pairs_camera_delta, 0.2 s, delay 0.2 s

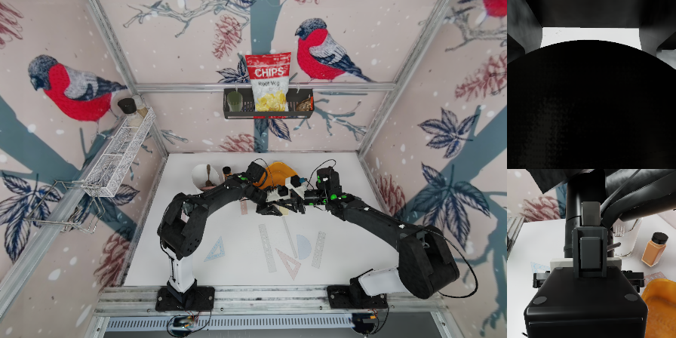R 101 111 773, -94 9 33, 16 -74 66, 40. L 105 158 823, 78 50 37, -17 74 -65, 42. Camera 880, 0 -65 -76

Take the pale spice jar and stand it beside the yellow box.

R: position x=+4 y=+0 z=-3 rotation rx=+0.0 ry=+0.7 rz=+0.0 grip=-15 | L: position x=+0 y=+2 z=-1 rotation rx=-0.1 ry=-0.1 rz=+0.3 grip=-19
